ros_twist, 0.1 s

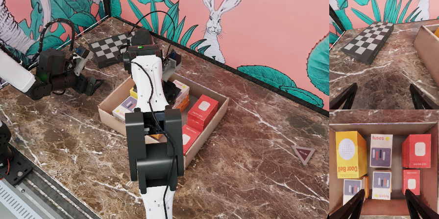R 390 3 137, 42 4 -91, 3 -100 -3, 76. L 385 310 60, 88 1 -48, -4 -99 -10, 95. Camera -98 -377 813, 52 39 -76, 60 -80 0

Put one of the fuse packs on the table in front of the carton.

right_twist: {linear: {x: -0.006, y: 0.013, z: -0.008}, angular: {x: -0.04, y: -0.01, z: -0.01}}
right_gripper: {position: 0.075}
left_twist: {linear: {x: 0.000, y: 0.000, z: 0.000}, angular: {x: 0.00, y: 0.00, z: 0.00}}
left_gripper: {position: 0.095}
